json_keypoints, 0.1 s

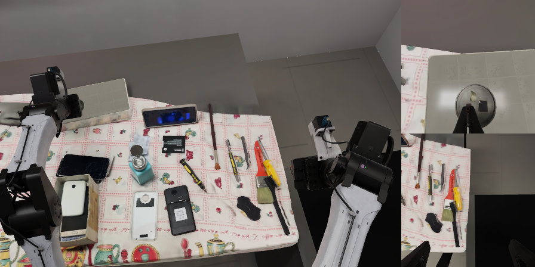R 253 -359 224, 48 0 -88, 0 -100 0, 94. L 618 253 80, 63 2 -78, 3 -100 0, 4. Camera -9 -51 958, 47 -8 -88, -16 -99 0
{"right": {"points": [195.2, -359.1, 329.4, 252.9, -301.6, 224.5, 252.8, -415.8, 224.0]}, "left": {"points": [542.8, 250.6, 173.3, 618.7, 240.6, 80.1, 618.1, 264.9, 80.2]}}

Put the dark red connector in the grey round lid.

{"right": {"points": [195.1, -359.0, 329.5, 252.9, -301.3, 224.6, 252.9, -415.8, 224.1]}, "left": {"points": [544.0, 250.6, 167.9, 619.4, 242.8, 74.3, 618.9, 262.8, 74.4]}}
